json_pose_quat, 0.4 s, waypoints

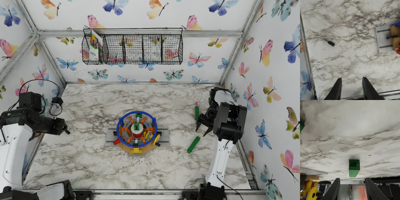R 323 -343 52, -41 34 -84, -62 -78 -1, 44. L 248 336 233, 41 -7 -91, -17 -99 -1, 35. Camera -122 -60 883, 63 0 -78, 0 -100 0
{"right": {"position": [0.323, -0.343, 0.052], "rotation": [0.099, -0.908, 0.313, 0.261], "gripper": 0.044}, "left": {"position": [0.248, 0.336, 0.233], "rotation": [0.015, 0.974, -0.085, 0.211], "gripper": 0.035}}

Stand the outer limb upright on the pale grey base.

{"right": {"position": [0.320, -0.346, 0.051], "rotation": [0.086, -0.911, 0.320, 0.246]}}
